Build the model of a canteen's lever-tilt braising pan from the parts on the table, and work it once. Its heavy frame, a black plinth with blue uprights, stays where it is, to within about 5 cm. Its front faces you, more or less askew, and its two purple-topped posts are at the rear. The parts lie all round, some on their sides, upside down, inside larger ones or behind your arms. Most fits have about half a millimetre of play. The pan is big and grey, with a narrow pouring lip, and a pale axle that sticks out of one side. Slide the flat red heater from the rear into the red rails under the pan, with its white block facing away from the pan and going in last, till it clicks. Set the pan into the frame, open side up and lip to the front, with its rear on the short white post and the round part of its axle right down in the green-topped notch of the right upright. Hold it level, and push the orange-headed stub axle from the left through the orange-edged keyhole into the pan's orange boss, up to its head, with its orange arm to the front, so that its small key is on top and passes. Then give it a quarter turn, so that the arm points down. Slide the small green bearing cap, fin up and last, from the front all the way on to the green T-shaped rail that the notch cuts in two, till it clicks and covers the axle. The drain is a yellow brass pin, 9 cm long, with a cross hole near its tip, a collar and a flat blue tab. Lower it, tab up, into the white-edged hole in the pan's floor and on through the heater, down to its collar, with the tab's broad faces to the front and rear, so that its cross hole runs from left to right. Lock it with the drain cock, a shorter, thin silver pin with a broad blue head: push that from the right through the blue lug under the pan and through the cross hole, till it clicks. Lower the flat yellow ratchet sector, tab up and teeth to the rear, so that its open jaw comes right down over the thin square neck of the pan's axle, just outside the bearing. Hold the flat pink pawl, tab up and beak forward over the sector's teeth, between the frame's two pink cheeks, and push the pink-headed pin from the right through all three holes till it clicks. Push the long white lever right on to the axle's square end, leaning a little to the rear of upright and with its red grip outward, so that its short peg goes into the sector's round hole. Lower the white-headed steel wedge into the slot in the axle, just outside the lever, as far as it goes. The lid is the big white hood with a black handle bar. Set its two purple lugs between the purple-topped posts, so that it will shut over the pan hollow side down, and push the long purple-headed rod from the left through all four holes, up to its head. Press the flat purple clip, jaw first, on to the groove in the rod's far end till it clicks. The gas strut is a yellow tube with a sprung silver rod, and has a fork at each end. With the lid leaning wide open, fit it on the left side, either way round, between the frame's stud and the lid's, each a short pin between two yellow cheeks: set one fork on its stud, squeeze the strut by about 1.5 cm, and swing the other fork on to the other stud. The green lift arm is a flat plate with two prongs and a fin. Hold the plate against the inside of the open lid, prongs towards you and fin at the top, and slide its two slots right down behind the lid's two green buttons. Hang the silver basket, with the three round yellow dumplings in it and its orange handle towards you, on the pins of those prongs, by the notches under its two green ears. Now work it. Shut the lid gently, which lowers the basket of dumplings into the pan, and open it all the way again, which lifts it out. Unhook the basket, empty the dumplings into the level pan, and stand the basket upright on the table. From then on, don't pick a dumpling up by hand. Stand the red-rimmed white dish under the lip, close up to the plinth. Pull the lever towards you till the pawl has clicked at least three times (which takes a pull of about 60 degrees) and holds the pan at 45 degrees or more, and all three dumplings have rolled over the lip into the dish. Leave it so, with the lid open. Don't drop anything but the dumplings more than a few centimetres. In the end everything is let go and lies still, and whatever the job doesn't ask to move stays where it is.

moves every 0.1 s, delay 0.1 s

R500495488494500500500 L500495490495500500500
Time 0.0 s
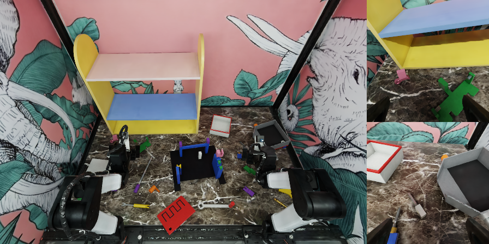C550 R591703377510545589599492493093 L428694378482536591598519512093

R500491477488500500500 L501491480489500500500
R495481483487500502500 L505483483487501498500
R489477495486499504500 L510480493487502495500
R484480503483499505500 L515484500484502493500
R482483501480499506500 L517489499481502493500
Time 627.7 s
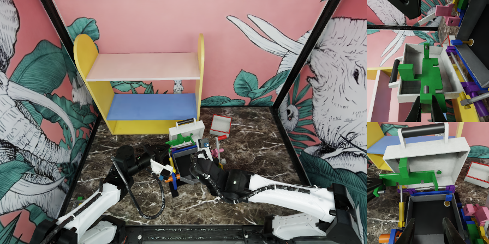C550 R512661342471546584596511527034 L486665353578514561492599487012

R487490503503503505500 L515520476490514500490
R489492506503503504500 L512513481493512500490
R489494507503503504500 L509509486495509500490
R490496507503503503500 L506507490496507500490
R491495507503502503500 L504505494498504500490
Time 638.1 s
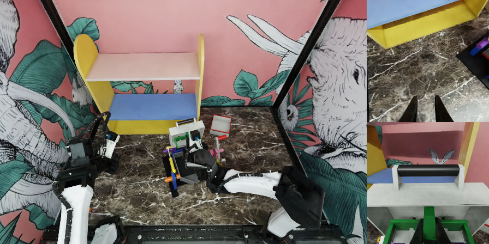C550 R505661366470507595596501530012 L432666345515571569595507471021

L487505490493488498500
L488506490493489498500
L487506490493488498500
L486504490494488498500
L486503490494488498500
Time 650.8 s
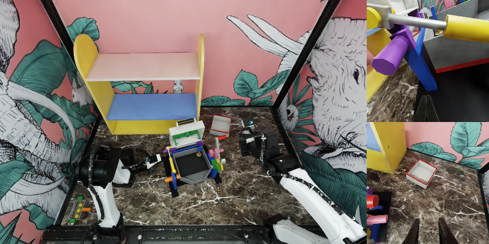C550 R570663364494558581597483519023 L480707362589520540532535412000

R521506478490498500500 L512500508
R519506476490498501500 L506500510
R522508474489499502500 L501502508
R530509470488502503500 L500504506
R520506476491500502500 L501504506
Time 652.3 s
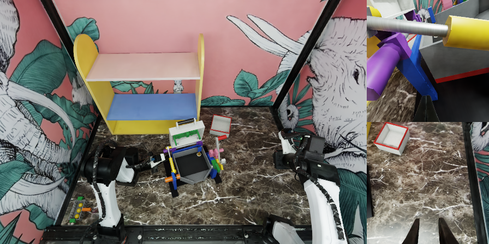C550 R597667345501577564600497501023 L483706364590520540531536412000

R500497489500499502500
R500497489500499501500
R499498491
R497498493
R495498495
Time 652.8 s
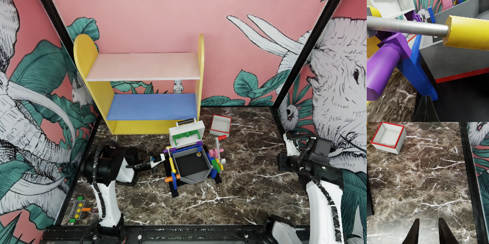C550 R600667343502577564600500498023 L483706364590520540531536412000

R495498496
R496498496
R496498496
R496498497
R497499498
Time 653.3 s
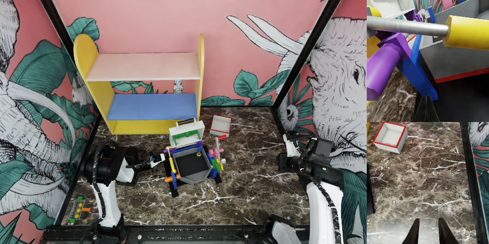C550 R599666342500577564600499500023 L483706364590520540531536412000

hold
hold
hold
hold
L504500503
L507500506499499500500
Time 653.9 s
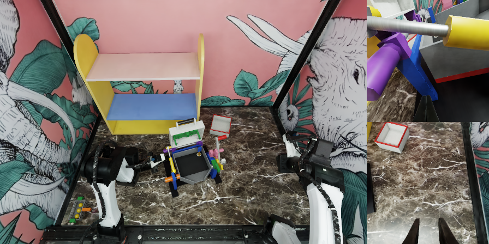C550 R598666342500577564600499501023 L483706364590520540531536412000

L510500508
L511501508
L511501509
L510501510
L513500511
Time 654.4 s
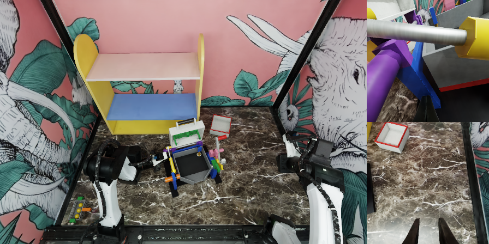C550 R598666342500577564600499501023 L486706366590520539531535412000

L516500513
L519499513
L521498513
L521498512
L520498510501500500500
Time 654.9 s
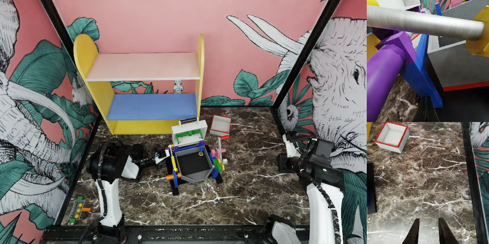C550 R598666342500577564600499501023 L488707369589520540532535412000

L518497508
L518497507
L519496506
L520496506
L518496505
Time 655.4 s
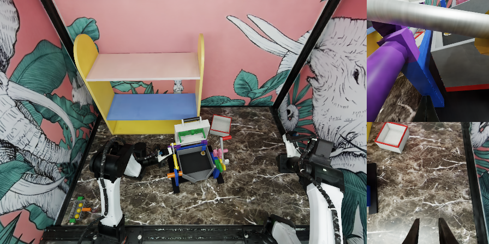C550 R598666342500577564600499501023 L491707372589521541532535412000

L516496503
L514496501
L514496500
L514496500
L514496500
L514496500
L514496500
L514496500
L514496500
L514496500
L514496500
L514496500
L500497496
L485499491500500500500
L482500489
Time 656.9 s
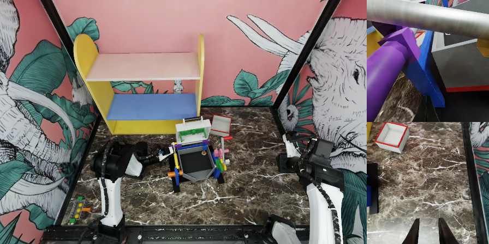C550 R598666342500577564600499501023 L492707373589521541532535412000

L473501487493496500500
L468498490488492500500
L467493496484488500537
L468491502482484499537
L468493504479481498524
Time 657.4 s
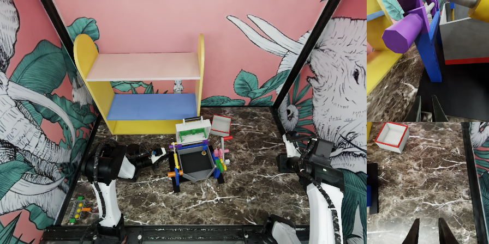C550 R598666342500577564600499501023 L480707371584526547541523412036

L466497503477479499500
L463499501476478498500
L461499500476477498500
L462500496476476498500
L463502492477476498500
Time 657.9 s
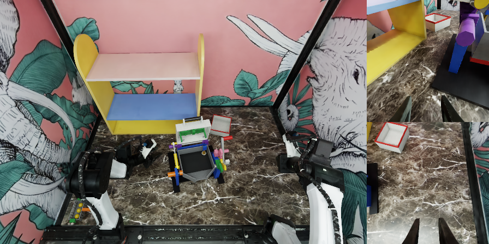C550 R599666342500577564600499501023 L467704373572537559563502422037

L463503488477477498500
L463504487478477497500
L463505484478476497500
L465505481478476497500
L466506477479476497500
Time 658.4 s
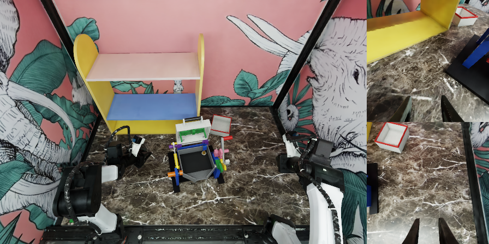C550 R599666342500577564600499501023 L454703370556549566581483444037

L466506476479476496500
L467508472479476496500
L468509470479476496500
L469509467480475496500
L470510465480475496500
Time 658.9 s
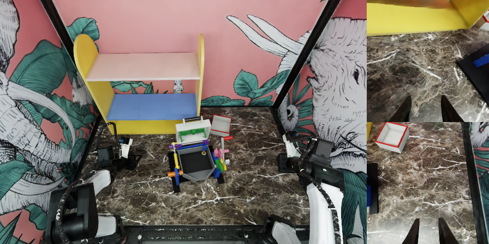C550 R599666342500577564600499501023 L442702363540561568592470473037

L472511462480475496500
L473512460480475496500
L475513458481475496500
L476513457481475496500
L477513457481475496500
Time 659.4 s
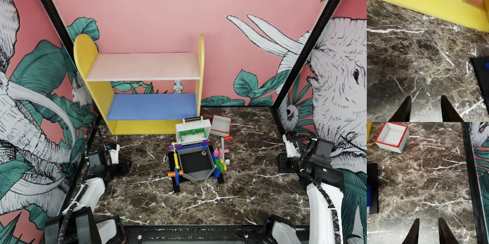C550 R599666342500577564600499501023 L432702353525571566593464503037

L477513457482475497500
L476513459482475497500
L475512462483475497500
L474511465483475497500
L473508468484475497500
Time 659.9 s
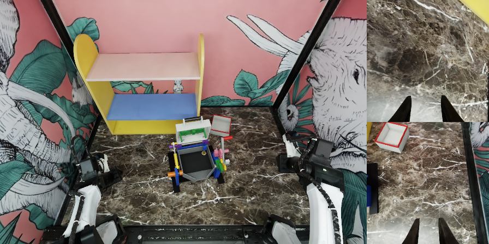C550 R599666342500577564600499501023 L423704340511582557586463536037

L471502472485475498500
L469497475486475498500
L470497475486475498500
L472498472485475497500
L475499469485476497500
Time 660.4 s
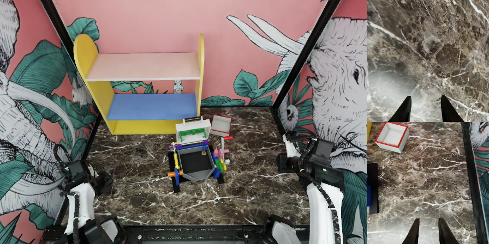C550 R599666342500577564600499501023 L413705331500590543568468566037

L476498467485476496500
L478497465485476496500
L480496464484476496500
L483495463484476495500
L485494462484476495500
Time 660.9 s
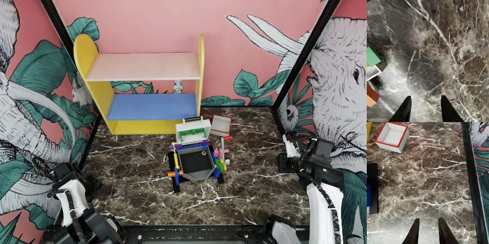C550 R599666342500577564600499501023 L403704320496596526540478589037

L488493460484476495500
L490493460484477495500
L495495469487483496500
L495495472489485497500
L495495475490486497500
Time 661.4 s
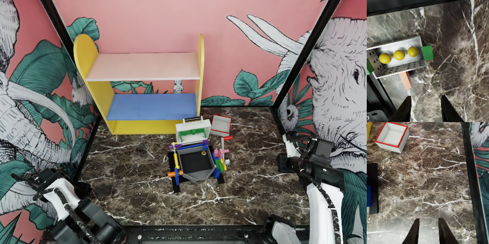C550 R599666342500577564600499501023 L398703311497599513517487598037

L493494475491486498500
L495495481493490499500
L499500485494494499500
L502504489495496499500
L502506490495497500500
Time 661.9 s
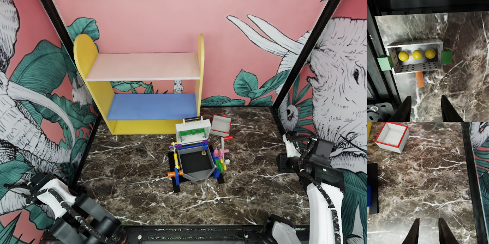C550 R599666342500577564600499501023 L395702306499600508505492600037

L501508490495497500500
L502511490495497500500
L503513489495497499500
L503510489496497500500
L503507490496497500500
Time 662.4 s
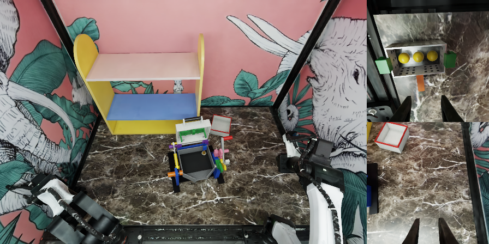C550 R599666342500577564600499501023 L395704306500600507504493600037

L502504490496498500500
L503503490496498500500
L503503490496498500500
L504503490496498500500
L503503492496498500500
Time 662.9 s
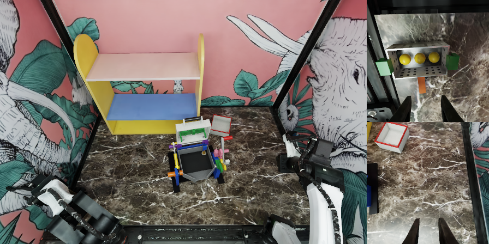C550 R599666342500577564600499501023 L395705305499600506503494600037

L503501494
L501499496
L502499498
L502500499
L502500499
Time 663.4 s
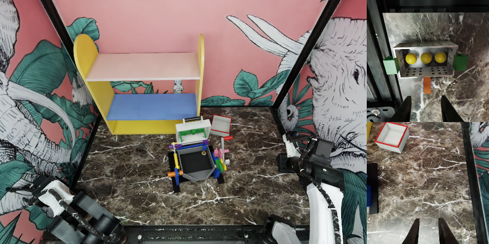C550 R599666342500577564600499501023 L395706304499600504501496600037

hold
hold
hold
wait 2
L501508502499500500500
L502514502498500500500
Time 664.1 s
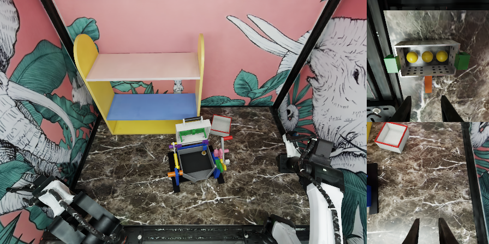C550 R599666342500577564600499501023 L396706303499600503501497600037

L502518503497499500500
L499517504
L496511505
L494509504499499502500
L495509504
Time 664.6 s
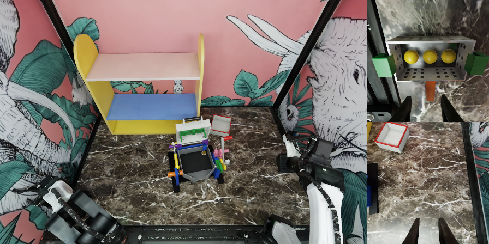C550 R599666342500577564600499501023 L398711303501600500500500600037

L496511503
L497512503
L497512503
L496509503
L497506503
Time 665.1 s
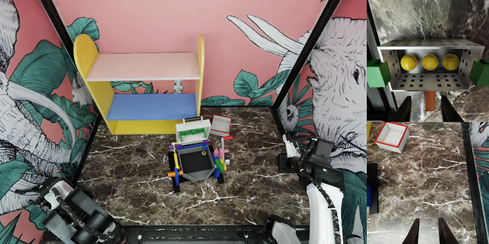C550 R599666342500577564600499501023 L397714303501600499499501600037

L496503504
L497503503
L498503502
L498503502
L499502502
